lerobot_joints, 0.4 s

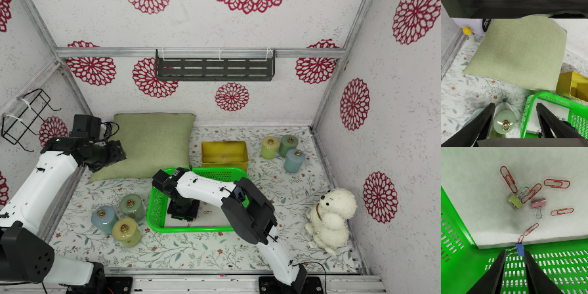R joints 57 124 99 -65 -3 66, 223 47 53, -2 2 -100, -16 -99 -1, 29. L joints -2 84 80 -55 0 -26, 362 292 234, 55 -2 -84, 33 -91 24, 70. Camera -143 -77 861, 67 0 -75, 0 -100 1
{"right_j1.pos": 56.7, "right_j2.pos": 124.2, "right_j3.pos": 98.9, "right_j4.pos": -64.6, "right_j5.pos": -2.9, "right_j6.pos": 65.9, "right_grip.pos": 31, "left_j1.pos": -2.2, "left_j2.pos": 83.6, "left_j3.pos": 80.1, "left_j4.pos": -54.8, "left_j5.pos": -0.2, "left_j6.pos": -25.9, "left_grip.pos": 75}

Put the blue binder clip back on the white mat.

{"right_j1.pos": 55.2, "right_j2.pos": 122.6, "right_j3.pos": 113.5, "right_j4.pos": -80.3, "right_j5.pos": -5.0, "right_j6.pos": 64.6, "right_grip.pos": 19, "left_j1.pos": -2.2, "left_j2.pos": 83.6, "left_j3.pos": 80.1, "left_j4.pos": -54.8, "left_j5.pos": -0.2, "left_j6.pos": -25.9, "left_grip.pos": 75}
